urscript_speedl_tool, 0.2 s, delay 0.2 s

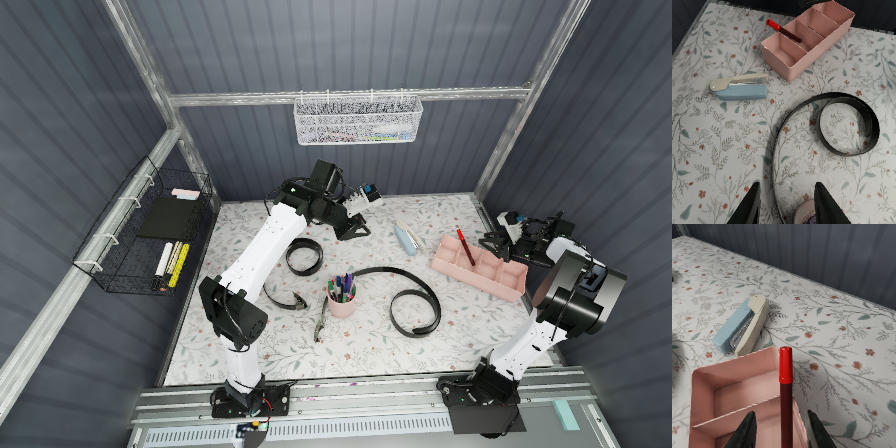R 474 723 540, -63 41 66, 74 5 68, 33. L 64 567 465, 71 68 18, 26 -1 -97, 34. Camera 871, -1 76 64, 100 2 0

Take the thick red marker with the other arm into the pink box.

speedl(in_tool([0.006, 0.003, -0.003, 0.00, 0.00, -0.02]), a=5) # right
rq_move(164) # right
speedl(in_tool([0.000, 0.000, 0.000, 0.00, 0.00, 0.00]), a=5) # left
rq_move(163) # left
